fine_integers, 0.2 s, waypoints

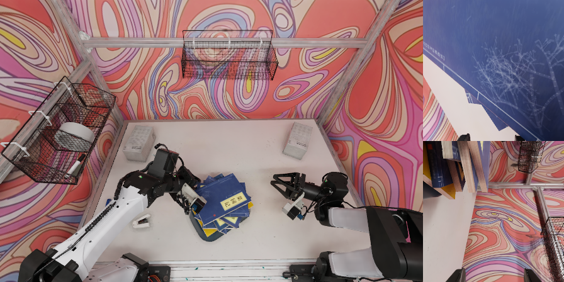R 283 -176 158, 40 92 -5, 1 5 100, 45. L 272 122 159, 36 -55 -75, -49 58 -65, 34. Camera -51 66 798, 64 -1 -77, -1 -100 0
28330,-17570,15786,4196,20457,19486,4455,27182,12238,15923,-9217,26411,-10174,3413

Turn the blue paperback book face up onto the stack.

28333,-17568,15783,4208,20469,19487,4456,26667,12423,15260,-9475,26524,-9935,3308
